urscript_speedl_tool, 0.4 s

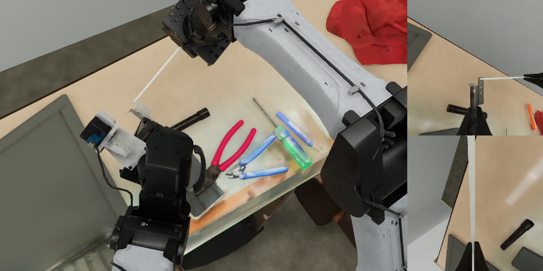R -35 617 406, -33 90 30, 74 44 -51, 5. L -96 630 255, -27 49 83, 62 -58 53, 7. Camera 775, 0 94 35, 100 0 0

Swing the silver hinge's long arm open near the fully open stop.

speedl(in_tool([-0.020, -0.012, -0.094, 0.00, 0.67, -0.10]), a=5) # right
rq_move(255) # right
speedl(in_tool([0.001, -0.001, 0.000, 0.00, 0.00, 0.00]), a=5) # left
rq_move(255) # left
